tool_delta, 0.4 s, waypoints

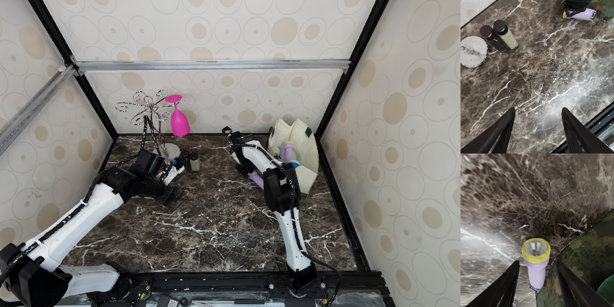R 107 825 578, 27 95 18, 72 -32 61, 57. L -203 679 388, 30 88 38, 78 0 -62, 71. Camera 878, 1 77 64, 100 -1 0

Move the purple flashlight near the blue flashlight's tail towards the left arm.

R501497524500498499499 L500500500500500500499
